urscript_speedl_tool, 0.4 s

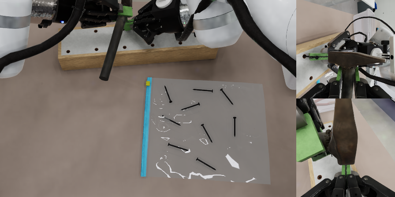R -49 777 596, -84 50 20, 23 0 97, 2. L -52 698 566, 89 42 18, 44 -89 -12, 23. Camera 854, 0 89 45, 100 0 0

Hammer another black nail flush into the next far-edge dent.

speedl(in_tool([0.005, -0.001, -0.003, 0.00, 0.00, 0.00]), a=5) # right
rq_move(203) # right
speedl(in_tool([-0.002, 0.018, 0.005, -0.02, 0.01, 0.01]), a=5) # left
rq_move(255) # left
